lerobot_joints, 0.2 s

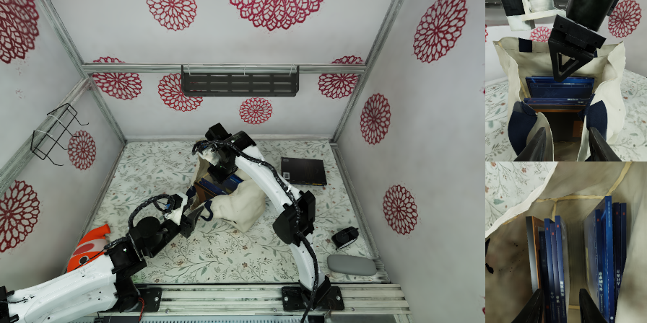R joints 39 122 132 -79 -7 -9, 356 14 217, 22 31 -93, 76 -64 -3, 35. L joints -51 48 22 14 -15 -3, 235 85 219, 80 -57 -17, -58 -82 -1, 43. Camera -127 -68 881, 64 -1 -77, -1 -100 0
{"right_j1.pos": 39.2, "right_j2.pos": 121.9, "right_j3.pos": 131.6, "right_j4.pos": -78.6, "right_j5.pos": -6.8, "right_j6.pos": -8.9, "right_grip.pos": 38, "left_j1.pos": -50.8, "left_j2.pos": 47.6, "left_j3.pos": 22.4, "left_j4.pos": 14.4, "left_j5.pos": -15.1, "left_j6.pos": -2.9, "left_grip.pos": 48}

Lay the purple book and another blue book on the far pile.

{"right_j1.pos": 39.3, "right_j2.pos": 118.2, "right_j3.pos": 117.4, "right_j4.pos": -67.9, "right_j5.pos": -6.6, "right_j6.pos": -8.9, "right_grip.pos": 37, "left_j1.pos": -50.8, "left_j2.pos": 47.6, "left_j3.pos": 22.4, "left_j4.pos": 14.4, "left_j5.pos": -15.1, "left_j6.pos": -3.0, "left_grip.pos": 0}
